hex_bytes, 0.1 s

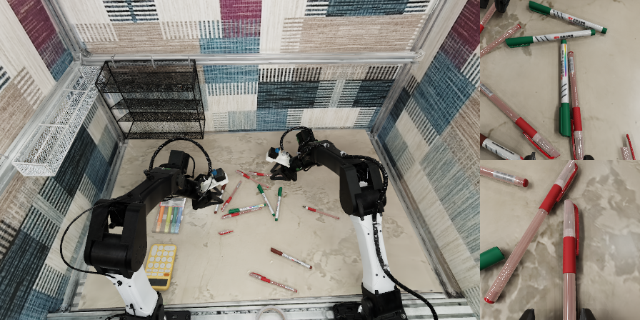R 122 854 617, -74 67 6, 12 4 99, 31. L -84 773 464, 72 68 14, 20 -1 -98, 31. Camera 880, -1 78 63, 100 1 0

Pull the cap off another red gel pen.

7F3801816800800800AC5800800800800800800AA5
